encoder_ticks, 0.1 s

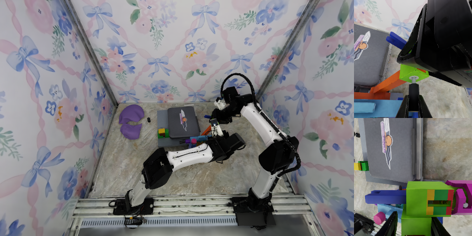R joints 17 107 108 -71 -17 17, 389 -134 226, 22 38 -90, 8 -92 -37, 42. L joints -69 120 104 -28 -54 -60, 322 -137 228, 91 -10 -41, 5 -94 35, 13. Camera -116 85 900, 62 -1 -78, -1 -100 0
2241,3265,3276,1245,1858,2247,42,1265,3412,3229,1735,1431,1367,13

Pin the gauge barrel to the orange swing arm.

2229,3260,3316,1187,1857,2239,43,1265,3412,3229,1736,1431,1367,0
